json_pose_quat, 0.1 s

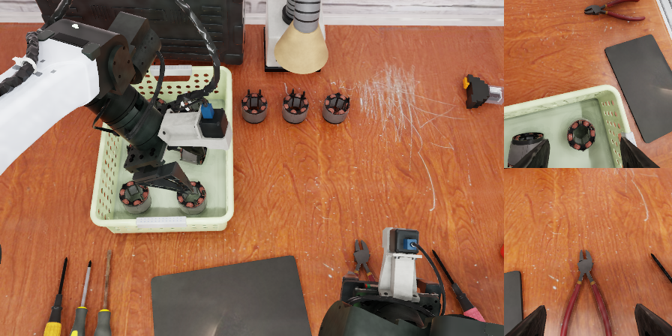R 173 -179 83, 71 -6 -70, -8 -100 1, 78. L 326 86 129, -18 -55 -81, -98 18 10, 66. Camera 1 10 732, 48 -2 -88, -1 -100 2
{"right": {"position": [0.173, -0.179, 0.083], "rotation": [0.020, 0.921, -0.034, 0.386], "gripper": 0.078}, "left": {"position": [0.326, 0.086, 0.129], "rotation": [0.261, 0.621, -0.722, 0.156], "gripper": 0.066}}

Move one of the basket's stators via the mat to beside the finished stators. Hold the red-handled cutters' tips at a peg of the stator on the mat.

{"left": {"position": [0.327, 0.092, 0.125], "rotation": [0.268, 0.628, -0.717, 0.145]}}
